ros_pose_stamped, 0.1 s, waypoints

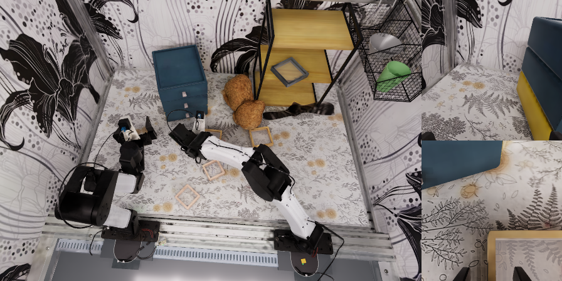R 386 85 39, 70 -6 -71, -7 -100 1, 33. L 363 326 150, 97 22 -6, 23 -97 11, 92. Camera -87 18 922, 45 3 -89, 6 -100 0
right_pose: {position: {x: 0.3862, y: 0.0852, z: 0.0395}, orientation: {x: 0.924, y: -0.030, z: 0.380, w: 0.018}}
right_gripper: {position: 0.0327}
left_pose: {position: {x: 0.3631, y: 0.3265, z: 0.1498}, orientation: {x: -0.719, y: -0.122, z: -0.683, w: 0.040}}
left_gripper: {position: 0.0922}

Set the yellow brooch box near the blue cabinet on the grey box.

right_pose: {position: {x: 0.3799, y: 0.0844, z: 0.0204}, orientation: {x: 0.928, y: -0.023, z: 0.371, w: 0.017}}
right_gripper: {position: 0.0336}
